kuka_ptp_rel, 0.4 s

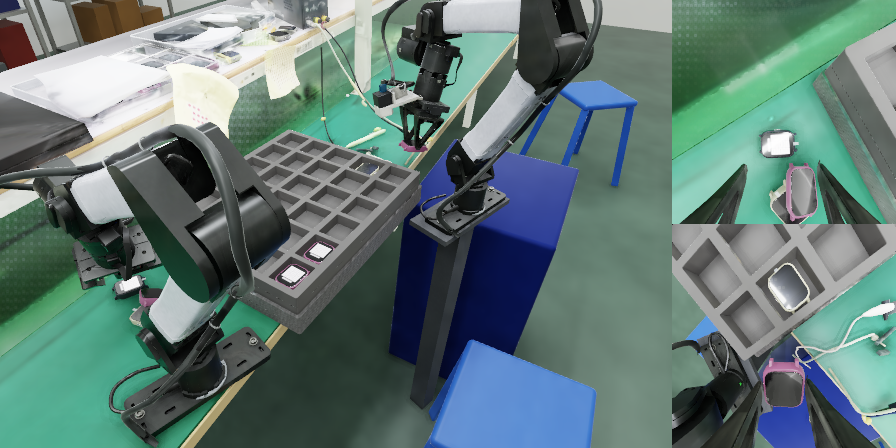R joints -10 63 50 -80 -16 -78, 145 -289 121, 0 28 -96, 93 -36 -10, 41. L joints 11 56 28 -36 13 22, 224 317 61, 46 -13 -88, -24 -97 2, 70. Camera -402 403 581, 59 -51 -62, -65 -76 0

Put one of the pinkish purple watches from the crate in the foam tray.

R: PTP_REL {A1 30.90, A2 0.67, A3 2.02, A4 0.12, A5 4.09, A6 5.90}
R: GRIP(34.8)
L: PTP_REL {A1 -0.19, A2 -0.16, A3 0.01, A4 -0.06, A5 -0.08, A6 -0.39}
L: GRIP(69.6)
